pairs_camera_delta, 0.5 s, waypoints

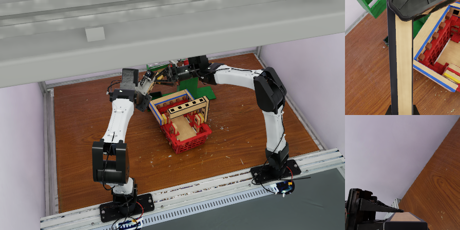R -64 -139 1324, -97 25 3, 7 16 99, 31. L -119 -66 1303, 18 -4 98, 85 50 -14, 15. Camera 1164, 1 -67 -74

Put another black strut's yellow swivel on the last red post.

R: position x=+1 y=+1 z=+2 rotation rx=+0.0 ry=+0.1 rz=+0.0 grip=-31 | L: rotation rx=+0.0 ry=+0.0 rz=-0.1 grip=+19
